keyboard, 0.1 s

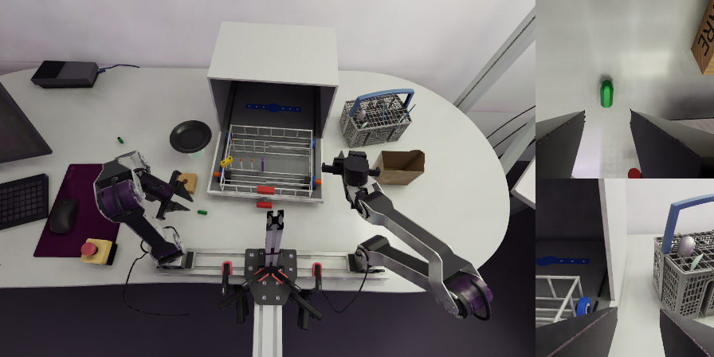R 252 726 485, 8 38 92, 100 0 -9, 29. L -257 862 371, 62 78 -10, 18 -1 98, 34. Camera 920, 1 88 48, 100 -1 0

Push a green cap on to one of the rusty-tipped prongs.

L> d4 f9 s1
